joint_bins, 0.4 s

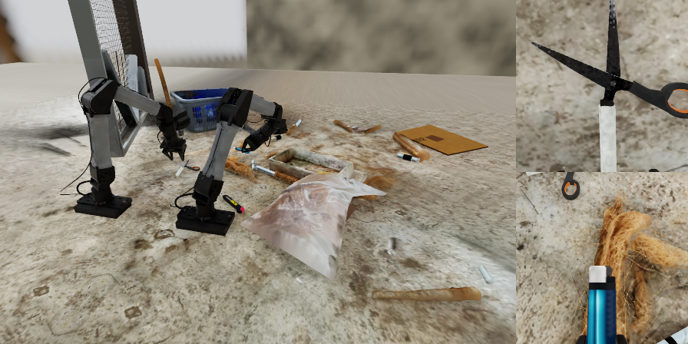R joints -24 122 99 -80 -44 -109, 380 -251 127, 13 71 -70, 98 -19 -1, 18. L joints -28 100 68 -46 -8 -35, 323 64 78, 24 4 -97, 13 -99 -1, 51. Camera -707 -560 612, 86 19 -47, 22 -98 0

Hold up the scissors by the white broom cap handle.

128 128 128 128 128 128 0 127 140 107 160 127 125 136
